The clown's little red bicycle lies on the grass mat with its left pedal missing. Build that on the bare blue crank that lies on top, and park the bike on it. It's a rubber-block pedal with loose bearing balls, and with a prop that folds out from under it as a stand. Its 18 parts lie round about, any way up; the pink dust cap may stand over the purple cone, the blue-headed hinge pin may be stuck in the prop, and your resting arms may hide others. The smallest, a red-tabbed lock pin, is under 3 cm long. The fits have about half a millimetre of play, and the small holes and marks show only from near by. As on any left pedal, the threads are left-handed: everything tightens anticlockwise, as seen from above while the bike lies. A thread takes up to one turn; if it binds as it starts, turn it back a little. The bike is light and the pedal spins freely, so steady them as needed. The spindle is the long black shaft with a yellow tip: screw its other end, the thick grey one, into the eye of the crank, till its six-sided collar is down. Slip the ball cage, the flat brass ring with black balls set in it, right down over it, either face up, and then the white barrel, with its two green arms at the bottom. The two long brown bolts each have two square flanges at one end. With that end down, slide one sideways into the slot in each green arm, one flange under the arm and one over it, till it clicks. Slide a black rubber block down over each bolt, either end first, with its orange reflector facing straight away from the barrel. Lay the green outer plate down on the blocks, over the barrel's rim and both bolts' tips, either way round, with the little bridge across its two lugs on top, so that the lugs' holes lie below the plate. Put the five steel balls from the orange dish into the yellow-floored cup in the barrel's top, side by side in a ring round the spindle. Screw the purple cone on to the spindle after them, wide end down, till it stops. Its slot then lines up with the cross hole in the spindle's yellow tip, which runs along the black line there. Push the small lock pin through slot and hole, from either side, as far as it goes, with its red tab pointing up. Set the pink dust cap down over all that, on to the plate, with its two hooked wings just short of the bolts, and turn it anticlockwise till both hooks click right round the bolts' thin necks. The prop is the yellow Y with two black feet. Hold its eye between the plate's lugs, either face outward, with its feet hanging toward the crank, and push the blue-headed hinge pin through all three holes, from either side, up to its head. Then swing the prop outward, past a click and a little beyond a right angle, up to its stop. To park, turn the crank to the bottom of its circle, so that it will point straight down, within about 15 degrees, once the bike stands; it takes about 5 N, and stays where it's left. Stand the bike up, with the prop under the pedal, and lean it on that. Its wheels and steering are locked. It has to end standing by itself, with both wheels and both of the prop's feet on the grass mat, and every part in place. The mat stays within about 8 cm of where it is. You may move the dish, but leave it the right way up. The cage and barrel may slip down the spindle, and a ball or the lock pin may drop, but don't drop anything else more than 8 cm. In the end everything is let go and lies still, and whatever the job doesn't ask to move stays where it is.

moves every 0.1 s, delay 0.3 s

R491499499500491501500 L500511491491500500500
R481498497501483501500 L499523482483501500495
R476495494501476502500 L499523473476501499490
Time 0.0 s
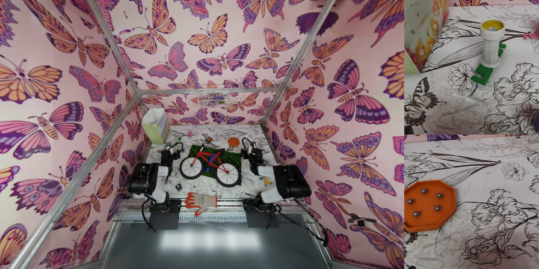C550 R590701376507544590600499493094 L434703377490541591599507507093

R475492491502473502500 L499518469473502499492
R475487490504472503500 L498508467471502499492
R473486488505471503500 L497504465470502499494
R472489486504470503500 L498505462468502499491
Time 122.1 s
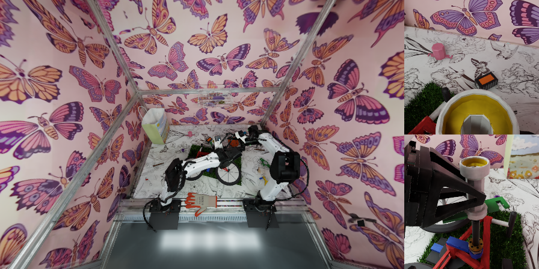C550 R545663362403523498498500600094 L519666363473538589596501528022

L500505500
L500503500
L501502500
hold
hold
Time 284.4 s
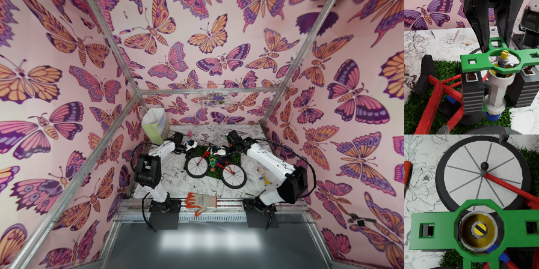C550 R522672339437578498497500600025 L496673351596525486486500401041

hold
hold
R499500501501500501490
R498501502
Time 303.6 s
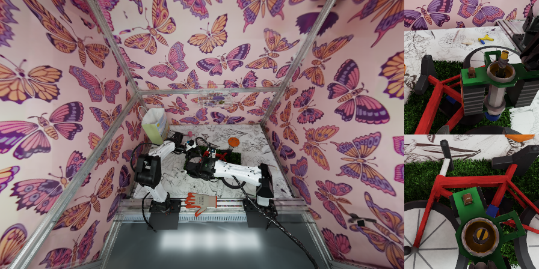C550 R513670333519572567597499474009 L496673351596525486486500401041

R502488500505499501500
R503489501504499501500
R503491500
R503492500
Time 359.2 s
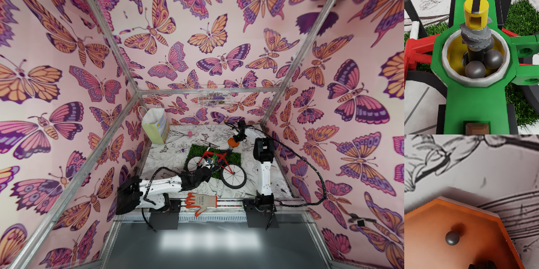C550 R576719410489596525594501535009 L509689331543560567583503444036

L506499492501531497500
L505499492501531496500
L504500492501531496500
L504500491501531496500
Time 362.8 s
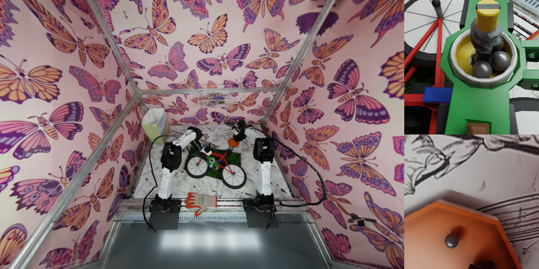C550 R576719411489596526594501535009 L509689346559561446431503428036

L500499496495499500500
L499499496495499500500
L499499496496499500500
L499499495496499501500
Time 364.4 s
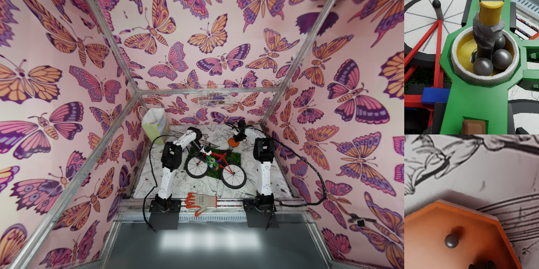C550 R576719411489596526594501535009 L509689346559559445431501427059

L499497496
L499497496
L499497496
L499497496
L499497496
L499498496
L498498497
L498498496
L498498496
L498498497
L498498496
L498498496
R498493494498499500500 L495494499497497501500
R496486488496498500500 L493490501496494501500
R488474489499495502500 L488485503496491501500
R479462491502492504500 L484480504497489501500
R475453494505491505500 L484476504498489500500
R465445492508489507500 L484470505500488499500
R460439490511487508500 L484469506499487499500
R458438486511486509500 L482470506499486499500
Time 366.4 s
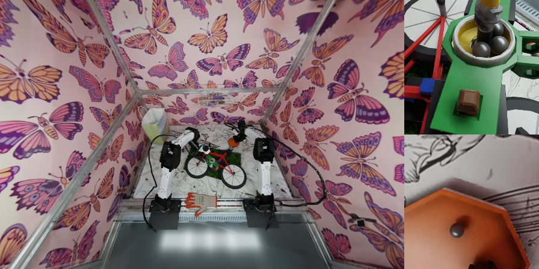C550 R576719409489597522593502537009 L507689347562557446436497423059

R467451489509489507500 L487476505499489499500
R462452483509487508500 L478469504499484499500
R456451474509484509500 L469461504499479498500
R453449468509483510500 L464457502500477496500
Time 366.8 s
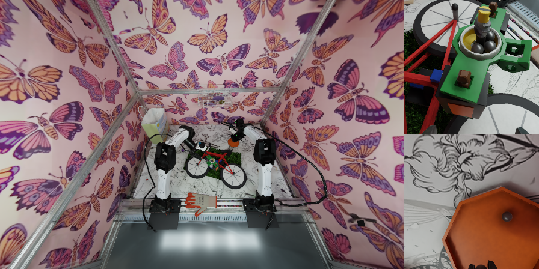C550 R566708405482595525587504548009 L501682349569555454446497416059

R453444471512483511500 L467456502502478495500
R458446475512484512500 L475462499502481494500
R470458483510489510500 L486475500501487496500
R472462481509489509500 L489474494502488494500
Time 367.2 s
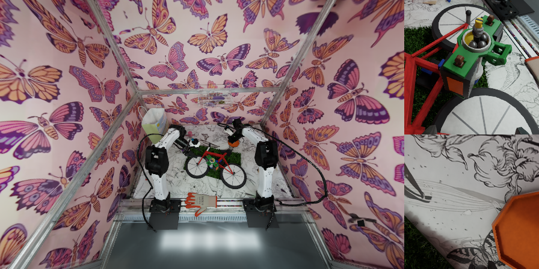C550 R555700396474593524580507560009 L490672350578553467464495407059

R470463476508488509500 L491470489503488491500
R466459469509486510500 L489464483505487488500
R471459477509488509500 L493467491507490490500
R473458475510488510500 L497478499507494493500
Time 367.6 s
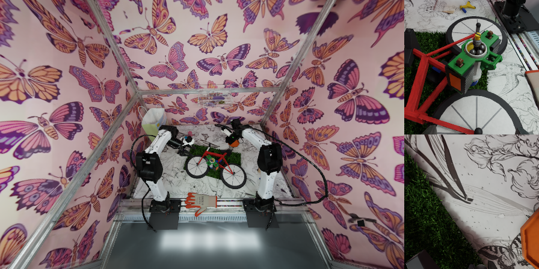C550 R547693390466590526572508569009 L485664347584549477477493403059

R473460472509487510500 L501490505505497496500
R471462464508485511500 L500496506504498498500
R474464472508487510500 L500498506504498499500
R475464470509487510500 L500498506505498499500
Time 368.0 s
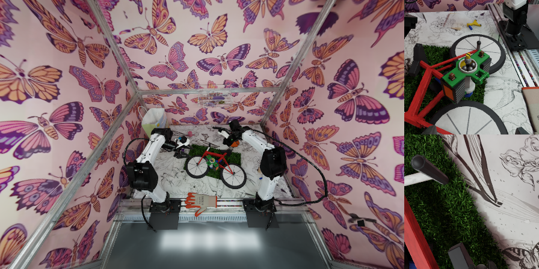C550 R540688383460588525565508576009 L482656342589542485485496401059

R477465468509487510500 L499498506505498500500
R476465460508486511500 L499497507506499500500
R477465466508487511500 L499497507507499500500
R479465465509487511500 L500497507507499500500
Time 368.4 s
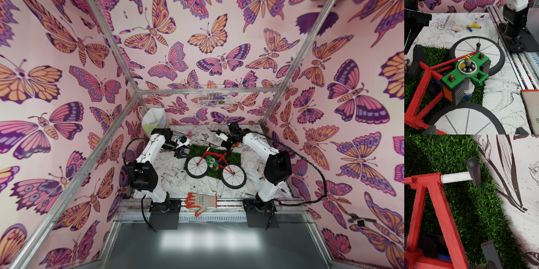C550 R534683373452585523554508584009 L482656342590541485486494401059

R480467463509486511500 L500497507507500500500
R480469457508485511500 L500499508507500500500
R481469463507486511500 L500501508506500500500
R484471467507487511500 L500501507505500500500
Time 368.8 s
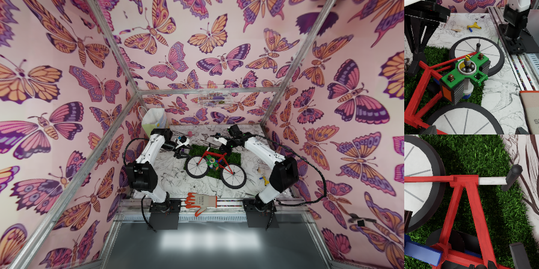C550 R530678364446582521545507589009 L482656342590541486487494401059

R487474470507489510500 L500500505504500500500
R489477471506490509500 L500500503
R489477474506490509500
R490477479506492509500
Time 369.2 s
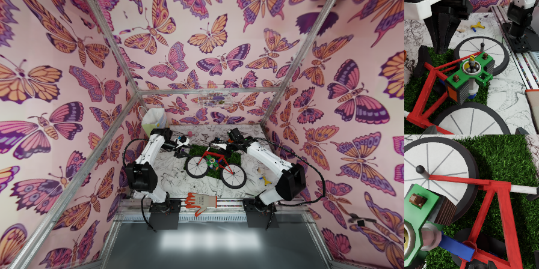C550 R526675352439578516533506594009 L482656343590541488487498401059

R491479481505493509500
R492480483504493508500
R492479484505493508500
R492480484505494508500
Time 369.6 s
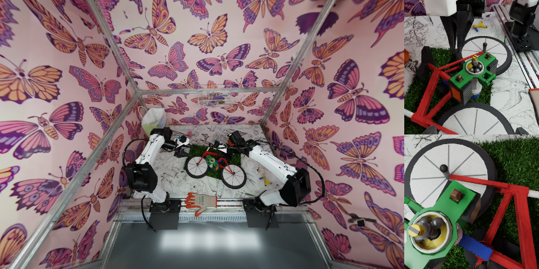C550 R524673346436576514526504596009 L482655344590541489487500401059

R493481483504494508500
R493480485504495507500
R494480489504495507500
R494482491504496507500
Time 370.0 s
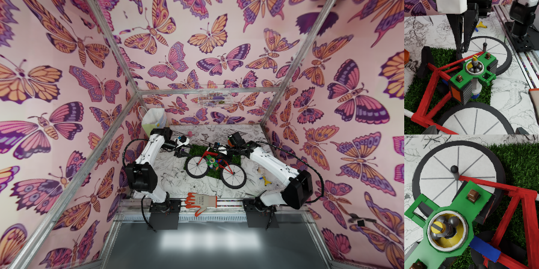C550 R524672343434574512523504597009 L482655344590541489487500401059

R495482492503497506500
R495483492503497506500
R495483492503497506500
R496484494503497506500
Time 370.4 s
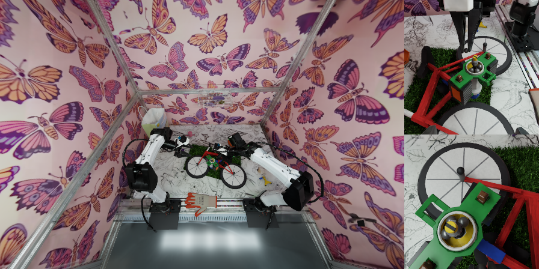C550 R523672341433574512521503598009 L482655344590541489487500401059

R497490496502498504500
R498497498
hold
R500502500
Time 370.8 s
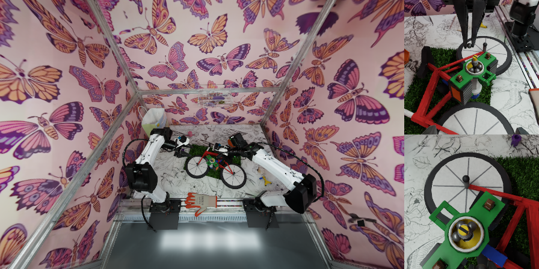C550 R522668340430571512519502598009 L482655344590541489487500401059

hold
hold
R496504501501500500500
R492506501503500501500
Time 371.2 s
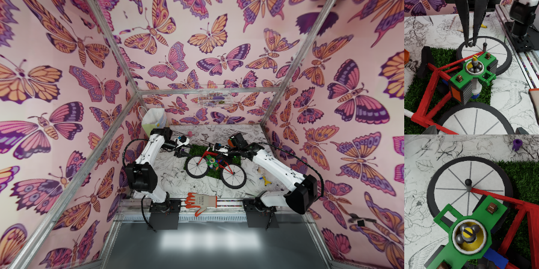C550 R522667339429569512518502598009 L482655344590541489487500401059

R492506501
R494506502
R496504504
R497506503501502499500
R497507502
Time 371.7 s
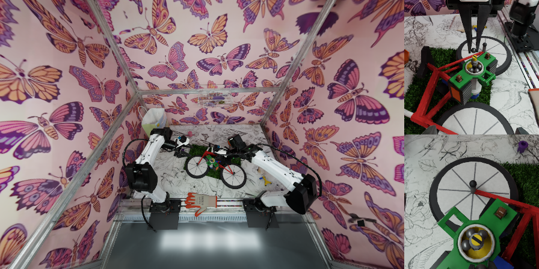C550 R520669338428568511515500599009 L482655344590541489487500401059

R498507503
R499508503499503498500
R500507503499503498500
R501505504499503498500
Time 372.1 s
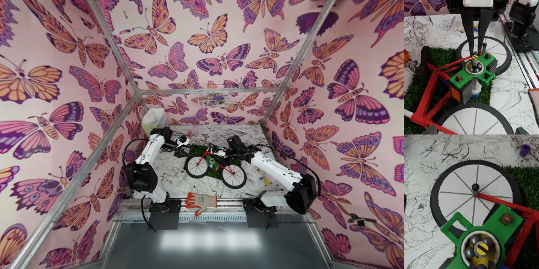C550 R518670337427568510514500599009 L482655343590541489487500401059

R501505504499503498500
R502505504499503498500
R502505504499503498500
R502505504499503498500
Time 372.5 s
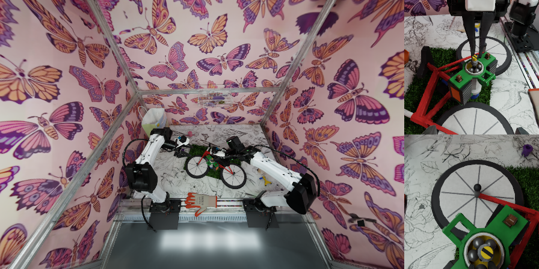C550 R518671337427567510513500599009 L482655343590541489487500401059

R501505504499503498500
R501504504500502498500
R501504503
R500502501
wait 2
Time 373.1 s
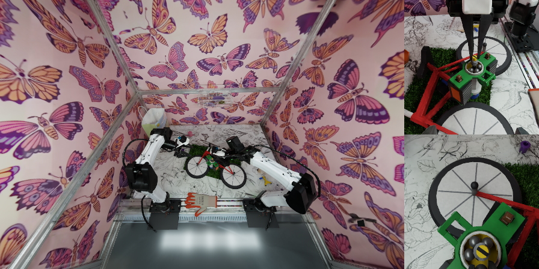C550 R518672338428568511515500599009 L482655343590541489487500401059

hold
R500500500500500500507
R500500500500500500507
R500500500500500500505
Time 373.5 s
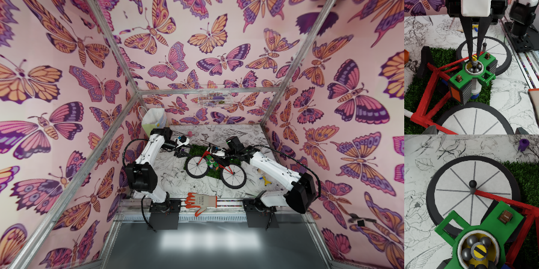C550 R518672338429569512516500599009 L482655343590541489487500401059

hold
hold
hold
hold
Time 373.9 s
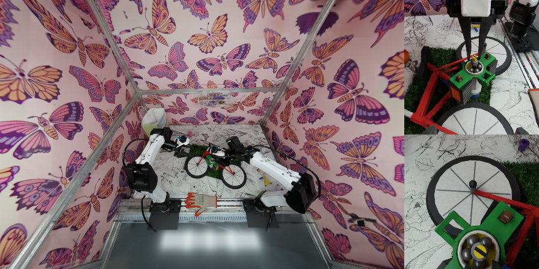C550 R518672338429569512516500599015 L482655343590541489487500401059

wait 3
R506498495498499499500
R512496491496498497500
R518491503497501496500
R521484515499503496500
R519483532502506497500
R516491538501507496500
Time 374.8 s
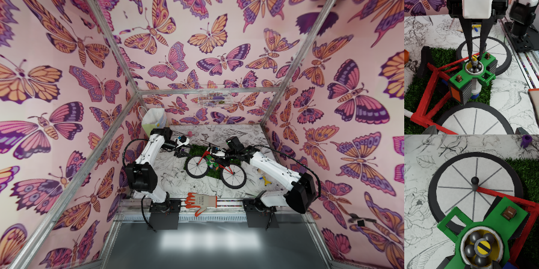C550 R518673337429570511516501599015 L482655343590541489487500401059

R515499539500507495500
R516504541500508494500
R517505541500508494500
R518506542500508494500
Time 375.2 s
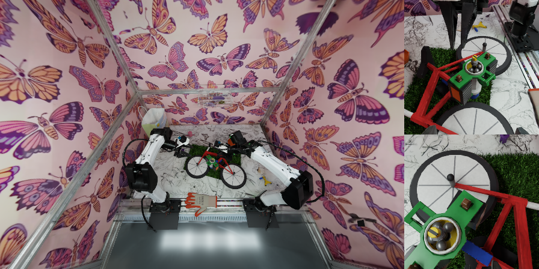C550 R524670347433573515523501597015 L482655343590541489487500401059

R514503530500505495500
R516504529500505495500
R518506530500505495500
R522508538499507495500
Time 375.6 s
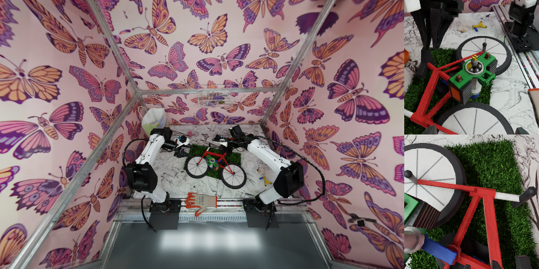C550 R527672359438576520531501595015 L482655343590541489487500401059

R519507529499505495500
R520509527499505495500
R521508527499505495500
R525511534499506495500
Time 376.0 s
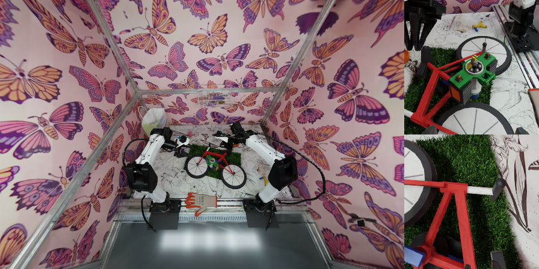C550 R532676370443579523539501592015 L482655343590541489487500401059

R521509527499505495500
R523511524498505495500
R524511524498505495500
R528513531498506495500
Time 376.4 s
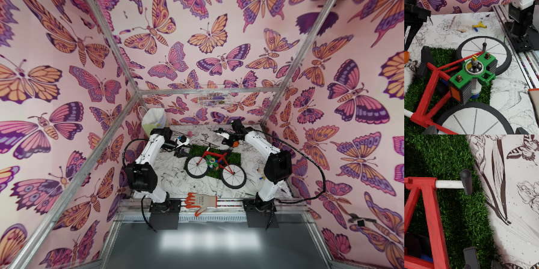C550 R537680380448581526545500589015 L482655343590541489487500401059

R525512524498505496500
R525514521498504495505
R526515520498504495505
R530516527498505495500
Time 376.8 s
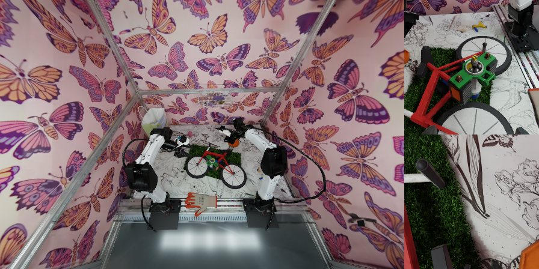C550 R544685388453584528551500586015 L482655343590541489487500401059

R528515523498505496500
R530517521497505496500
R531518519497505496500
R533518522497505496500
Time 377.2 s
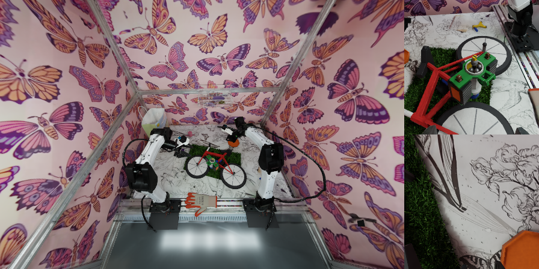C550 R550691396458586528556500583019 L482655343590541489487500401059

R530517518497504496500
R528516514497503496500
R524514509497503497500
R521511508497502497500
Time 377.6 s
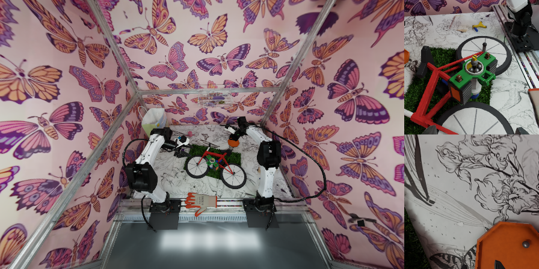C550 R557696402461588529560500580019 L482655343590541489487500401059

R520510507497502498500
R518508506498502498500
R515508503497501498500
R514506503498501498500
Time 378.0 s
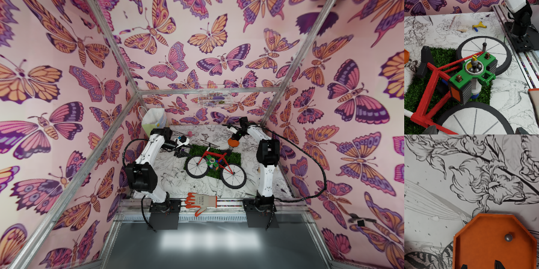C550 R565702407465589529564500577019 L482655343590541489487500401059

R513506504
R513506503498501498500
R514506503
R512504503
